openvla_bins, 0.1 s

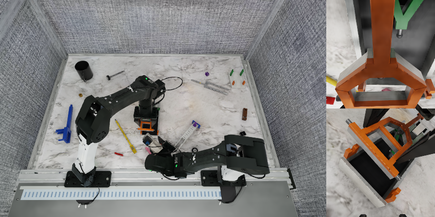R -27 149 892, -31 -48 82, 72 -69 -13, 30. L -82 77 919, -5 70 71, 100 6 1, 53. Camera 923, 2 -48 -87

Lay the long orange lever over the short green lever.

128 128 128 128 128 128 82 129 128 129 127 128 129 34
